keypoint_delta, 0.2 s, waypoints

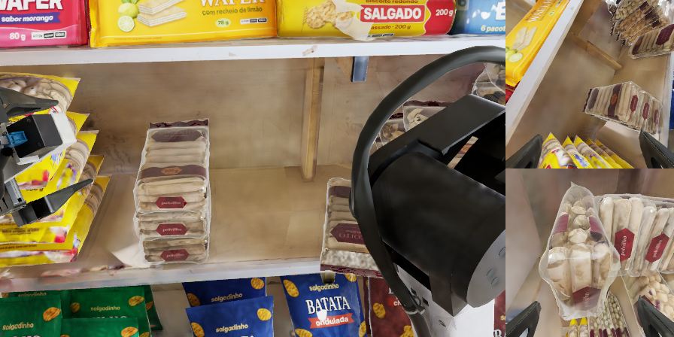R 313 356 528, -19 10 98, 3 99 -10, 91. L -214 244 450, 60 15 79, 37 82 -44, 91. Camera 534, 0 52 85, 100 0 0

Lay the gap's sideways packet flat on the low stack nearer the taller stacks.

R489493479502504503535510500 L500500500501504498498497502
